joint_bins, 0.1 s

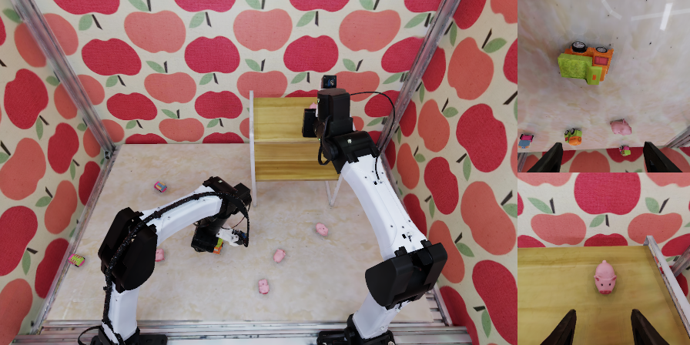R joints 16 97 107 -35 16 8, 491 -213 389, 91 -3 -41, -4 -100 -1, 52. L joints -42 117 93 -82 -19 53, 282 126 92, 4 40 -91, -99 14 2, 75. Camera -110 -40 890, 63 -1 -78, -2 -100 0

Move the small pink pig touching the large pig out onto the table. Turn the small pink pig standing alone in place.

133 118 117 127 136 133 159 134 121 118 130 128 130 207
